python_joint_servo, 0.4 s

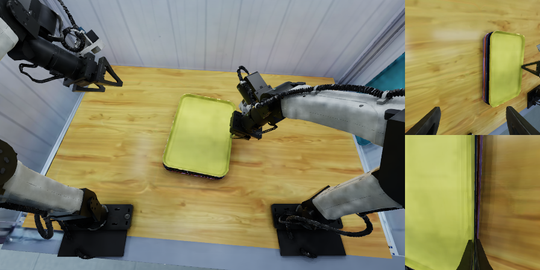R joints 30 94 55 -38 -16 43, 252 -108 49, 5 36 -93, -18 -92 -36, 3. L joints 6 95 91 -79 31 11, 326 260 214, 18 -51 -84, -17 -86 48, 76. Camera -33 0 615, 45 0 -89, 0 -100 0
right.servo_j([0.527, 1.634, 0.962, -0.667, -0.286, 0.749])
right.gripper.move(0.003)
left.servo_j([0.112, 1.650, 1.596, -1.379, 0.546, 0.200])
left.gripper.move(0.076)

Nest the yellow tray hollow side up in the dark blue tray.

right.servo_j([0.525, 1.632, 0.957, -0.660, -0.294, 0.750])
right.gripper.move(0.018)
